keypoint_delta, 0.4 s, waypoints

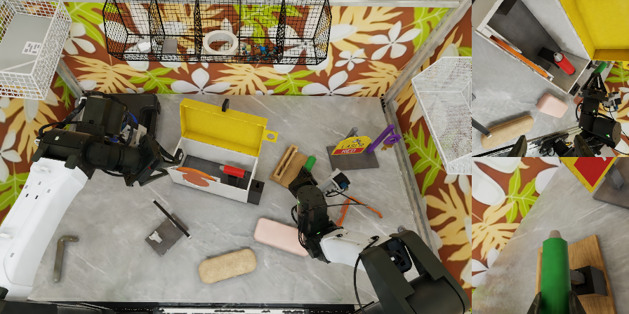R 216 753 332, 14 36 92, 59 72 -37, 24. L -151 595 278, 59 78 22, 68 -62 39, 38. Camera 834, 1 89 46, 100 -1 0

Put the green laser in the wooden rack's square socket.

R500513499513516491485482509 L500500500497503498503497502
